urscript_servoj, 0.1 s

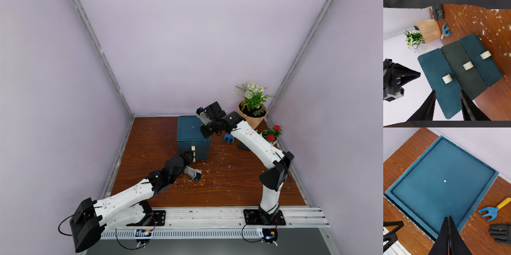R joints 40 109 118 -61 0 0, 380 2 262, 47 38 -80, 63 -78 0, 0. L joints -51 57 35 0 -19 103, 261 77 194, 80 -46 -37, -13 48 -87, 45. Camera -115 65 867, 65 0 -76, 0 -100 -1
servoj([0.7034, 1.8963, 2.0559, -1.0678, -0.0035, 0.0076]) # right
rq_move(255) # right
servoj([-0.8853, 1.0033, 0.6076, 0.0010, -0.3362, 1.7980]) # left
rq_move(129) # left

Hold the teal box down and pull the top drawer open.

servoj([0.7079, 1.9065, 2.0720, -1.0799, -0.0052, -0.0009]) # right
servoj([-0.8797, 1.0074, 0.6257, 0.0068, -0.3335, 1.7998]) # left
rq_move(130) # left
